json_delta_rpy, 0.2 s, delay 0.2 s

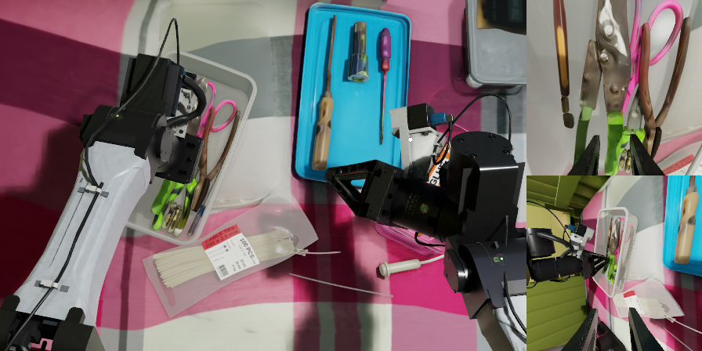R 329 -68 181, 37 75 -55, -3 -58 -81, 32. L 374 165 58, 9 -3 -100, -26 -97 0, 31. Camera 227 27 861, 15 0 -99, 2 -100 0

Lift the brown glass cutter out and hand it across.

{"right": {"grip": 0.34}, "left": {"position": {"x": -7.9, "y": 30.4, "z": -7.6}, "rotation": {"roll": 3.5, "pitch": 0.3, "yaw": -1.2}, "grip": 0.00}}
